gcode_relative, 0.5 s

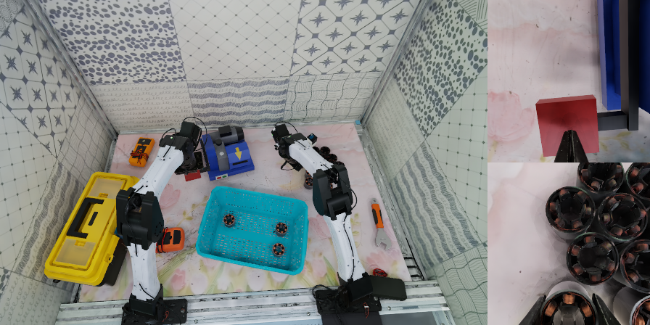R 530 -241 27, 30 -44 -84, -82 -57 1, 43. L 466 198 115, 29 5 -96, 13 -99 -1, 2. Camera -108 22 995, 56 -2 -83, -6 -100 -1

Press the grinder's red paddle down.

T1 G91 G1 X0.0 Y0.0 Z0.0 A0.0 B0.0 C0.0 S31.9
T2 G91 G1 X0.0 Y0.0 Z0.0 A0.0 B0.0 C0.0 S1.9
